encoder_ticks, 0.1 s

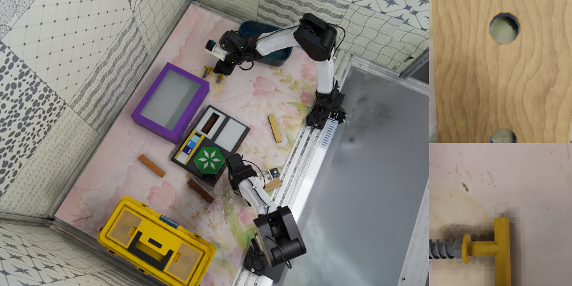R joints 2 112 64 -7 -7 4, 466 -266 30, 56 15 -82, 4 -99 -15, 24. L joints -43 84 37 -41 17 89, 119 124 17, -22 -26 -94, -76 65 0, 86. Camera 158 376 1189, 14 -28 -95, -89 -45 0
2068,3319,2778,1969,1964,2096,24,1562,3008,2467,1578,2243,3059,86

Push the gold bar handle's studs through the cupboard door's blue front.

2062,3348,2950,1733,1947,2067,25,1562,3008,2467,1578,2243,3059,87
